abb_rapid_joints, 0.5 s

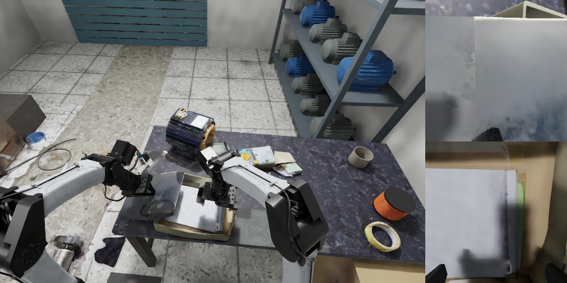R joints 35 110 83 -62 -3 44, 292 -88 69, -1 6 -100, -17 -98 -5, 92. L joints -14 97 65 -42 26 -13, 327 142 86, 14 -49 -86, -13 -87 47, 0. Camera -71 -63 801, 67 -1 -74, 2 -100 2
T_ROB_R: MoveAbsJ [34.7,109.7,83.4,-62.5,-2.9,43.8], vmax, fine, tool0;
T_ROB_R: g_MoveTo 91.6;
T_ROB_L: MoveAbsJ [-13.9,97.0,64.9,-41.6,26.3,-12.7], vmax, fine, tool0;
T_ROB_L: g_MoveTo 0.0;

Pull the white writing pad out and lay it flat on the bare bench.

T_ROB_R: MoveAbsJ [34.7,110.4,80.2,-57.4,-3.8,43.8], vmax, fine, tool0;
T_ROB_R: g_MoveTo 94.1;
T_ROB_L: MoveAbsJ [-14.7,98.4,62.4,-41.5,24.9,-13.6], vmax, fine, tool0;
